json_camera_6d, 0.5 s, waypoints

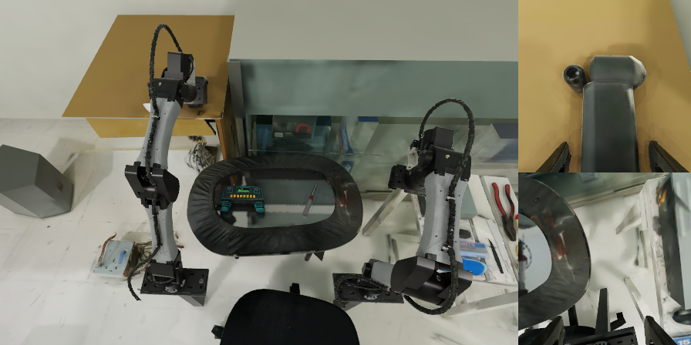R 417 40 832, 10 24 96, 96 22 -16, 64. L -218 -265 966, 3 -23 97, 100 3 -3, 66. Camera 977, -2 -54 -84
{"right": {"position": [0.417, 0.040, 0.832], "rotation": [0.252, -0.944, 0.213, 0.963, 0.221, -0.156], "gripper": 0.064}, "left": {"position": [-0.218, -0.265, 0.966], "rotation": [0.028, -0.974, -0.226, 0.999, 0.035, -0.026], "gripper": 0.066}}

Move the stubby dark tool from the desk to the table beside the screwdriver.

{"right": {"position": [0.417, 0.040, 0.832], "rotation": [0.254, -0.944, 0.212, 0.962, 0.223, -0.157], "gripper": 0.064}, "left": {"position": [-0.219, -0.266, 0.967], "rotation": [0.011, -0.962, -0.272, 0.999, 0.020, -0.030], "gripper": 0.066}}
